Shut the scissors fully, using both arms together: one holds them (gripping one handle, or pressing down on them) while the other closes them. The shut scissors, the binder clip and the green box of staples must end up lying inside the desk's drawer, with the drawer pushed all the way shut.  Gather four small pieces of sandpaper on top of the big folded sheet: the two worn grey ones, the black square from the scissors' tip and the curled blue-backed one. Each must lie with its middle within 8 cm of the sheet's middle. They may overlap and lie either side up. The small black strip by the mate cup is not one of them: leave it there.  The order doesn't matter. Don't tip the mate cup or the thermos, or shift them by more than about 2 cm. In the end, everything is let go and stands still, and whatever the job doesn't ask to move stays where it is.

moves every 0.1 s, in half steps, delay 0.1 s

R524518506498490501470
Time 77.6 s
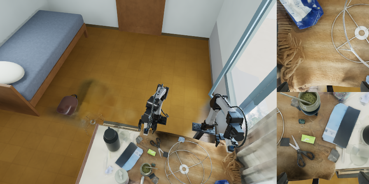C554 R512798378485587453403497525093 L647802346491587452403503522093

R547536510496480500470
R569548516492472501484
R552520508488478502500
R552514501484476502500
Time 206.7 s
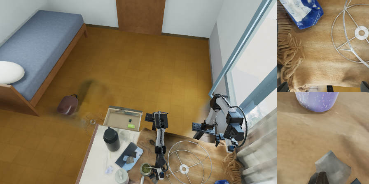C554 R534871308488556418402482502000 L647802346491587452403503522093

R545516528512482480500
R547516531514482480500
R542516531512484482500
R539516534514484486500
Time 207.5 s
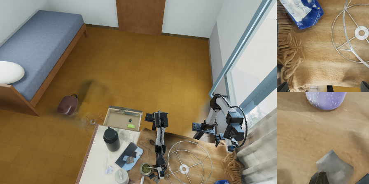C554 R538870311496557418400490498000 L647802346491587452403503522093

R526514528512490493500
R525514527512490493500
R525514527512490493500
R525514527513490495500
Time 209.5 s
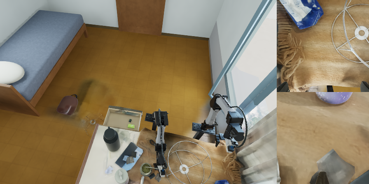C554 R541870316501560420400494494000 L647802346491587452403503522093

R507514557507502495500
R496514562508502499500
R488514563507502502500
R475516568513500506500
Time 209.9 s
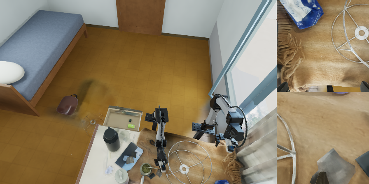C554 R543870325504561421400497493000 L647802346491587452403503522093

R466518573516498509500
R458522579520498507500
R450526586524500506500
R444526588526502505500
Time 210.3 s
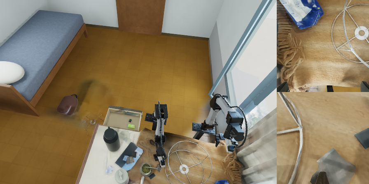C554 R542870335507565424401498489000 L647802346491587452403503522093

R442528589526504507500
R442528589528506506500
R442528589529506508500
R444528588531506507500
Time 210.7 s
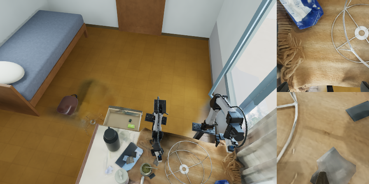C554 R537870346509571430401500488000 L647802346491587452403503522093

R449528589531506509500
R453526583530506510500
R457524577528506511500
R457518562521506511500
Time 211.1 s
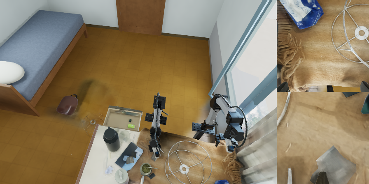C554 R533870355509576436401501488000 L647802346491587452403503522093

R456510547516506513500
R461510532511508513500
R464510525510508513500
R468482510507508512500
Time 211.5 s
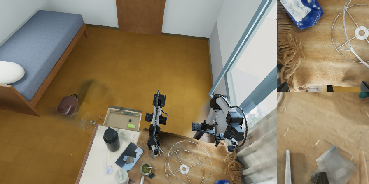C554 R532870359509579439401501487000 L647802346491587452403503522093

R469454503507508512500
R468444502515498516500
R465436488513486523500
R463430471510474526500
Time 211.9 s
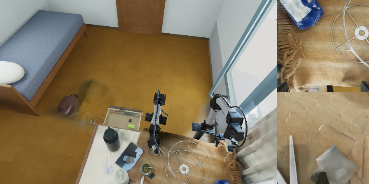C554 R532870366510588454401503485000 L647802346491587452403503522093

R461426460505468528500
R458434452505464528500
R455442451503464529500
R454450449503462529500
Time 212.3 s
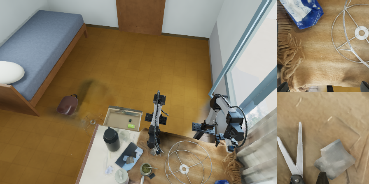C554 R531865367513595471406503467000 L647802346491587452403503522093

R452456448502462527500
R450458444500460528500
R450460442500460528500
R450464444500458528500
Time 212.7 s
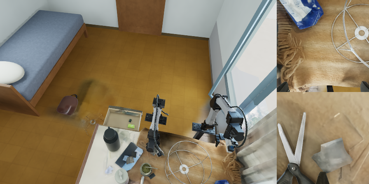C554 R529864367513598488414505450000 L647802346491587452403503522093

R450466444500458528500
R455470445502458527500
R459474445502458527500
R464476445494468524500
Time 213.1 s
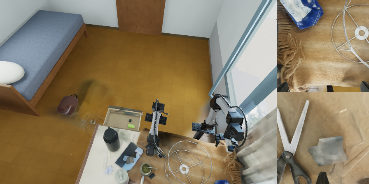C554 R527863367508600504425509435000 L647802346491587452403503522093

R464476447485480521500
R464474447479488517500
R466472440473494515500
R466474434471496513500
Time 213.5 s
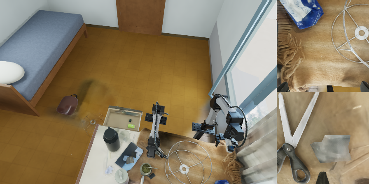C554 R526863369506599511430512430000 L647802346491587452403503522093

R467474431469496514500
R471476436471498513500
R478484449476498509500
R484488463481500507500
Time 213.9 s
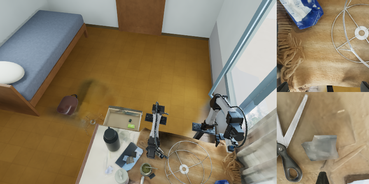C554 R524862364501600504431504428000 L647802346491587452403503522093

R490490474486500503500
R493490483490502502500
R496490491494502500500
R499492496
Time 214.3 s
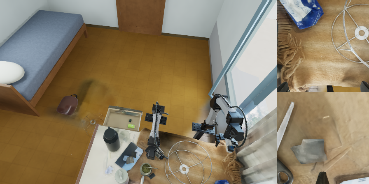C554 R523861361500600499432499427000 L647802346491587452403503522093

R500494500
hold
hold
hold
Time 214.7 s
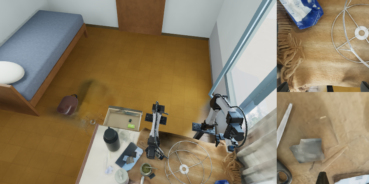C554 R523861360499600498431498427000 L647802346491587452403503522093

hold
R510506505502492499540
R518510508502486499540
R525514514502480499540
R529520519502474499528
R534524521504472499521
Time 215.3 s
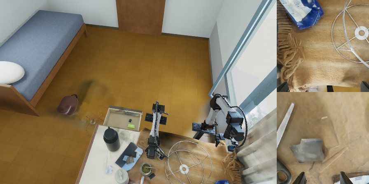C554 R524861361499600497435497424060 L647802346491587452403503522093

R533524517502472499507
R527520513502478499500
R519520510502484499500
R514522508502490499500
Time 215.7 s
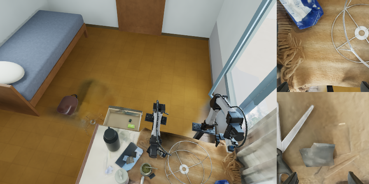C554 R526863363500600497443497418067 L647802346491587452403503522093

R512528508504492499500
R513532510504494499500
R512534508504494499500
R512532508506494498500
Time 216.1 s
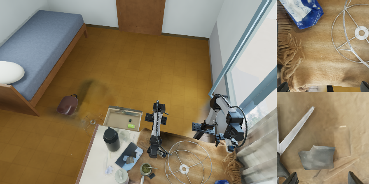C554 R526865363499600496444496417067 L647802346491587452403503522093

R512526508506494498500
R513524510506496498500
R511524513507496497500
R512524515508496499500
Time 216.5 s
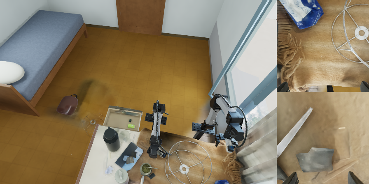C554 R526865362499600495444495417067 L647802346491587452403503522093

R512524515508496499500
R511522513507496497500
R507518508506498498500
R504512505
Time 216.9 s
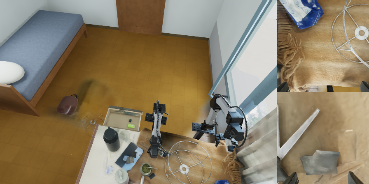C554 R527867364500600497445497416067 L647802346491587452403503522093

R503508503
hold
hold
hold
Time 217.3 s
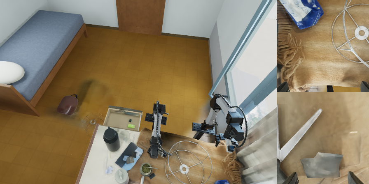C554 R528868364500600498445498416067 L647802346491587452403503522093

R500508500
R500514500
R500518500
R500518500
R499516498
R499514496
